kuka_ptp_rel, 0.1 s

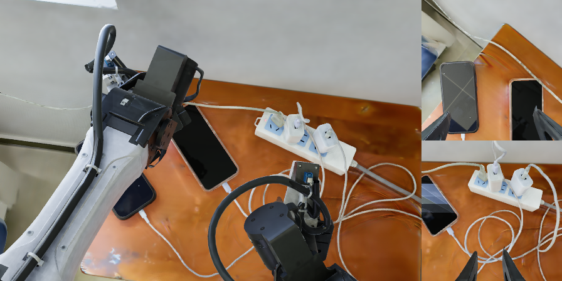R joints 41 76 45 -26 26 33, 288 -72 124, 66 0 -75, 1 -100 1, 26. L joints -15 103 82 -55 -19 -51, 387 184 128, 31 27 -91, 63 -78 -2, 91. Camera 165 35 846, 28 4 -96, 13 -99 0

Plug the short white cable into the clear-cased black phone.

END
